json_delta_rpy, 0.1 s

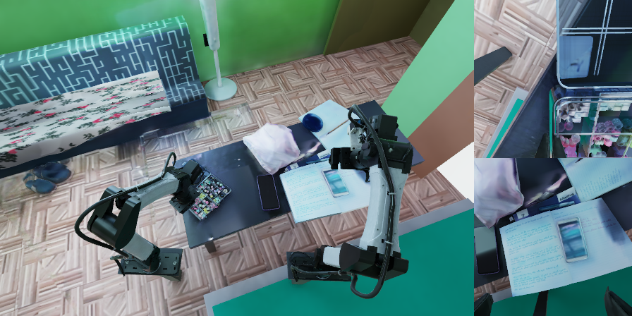R 277 -349 310, 47 1 -88, 2 -100 0, 92. L 212 200 29, -3 1 -100, 76 -65 -3, 2. Camera -142 -20 993, 52 2 -85, 3 -100 -1

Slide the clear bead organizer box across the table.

{"left": {"position": {"x": 0.2, "y": 0.2, "z": -2.3}, "grip": 0.00}}
